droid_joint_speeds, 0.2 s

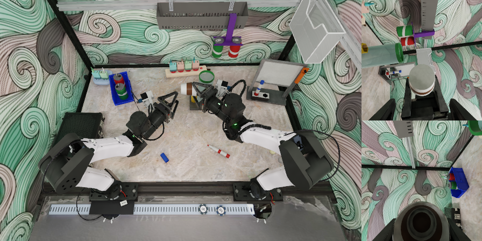R joints 32 82 37 47 -13 88, 349 -40 263, 71 71 4, 5 0 -100, 59. L joints -42 79 27 61 -1 -83, 307 37 256, 75 -65 13, -17 0 98, 68. Camera -157 2 876, 51 2 -86, 0 -100 -2

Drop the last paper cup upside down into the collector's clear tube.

[0.00, 0.00, -0.02, 0.01, 0.01, 0.00, 0.42, -0.01, 0.29, 0.24, 0.07, -0.05, -0.02, 0.28]
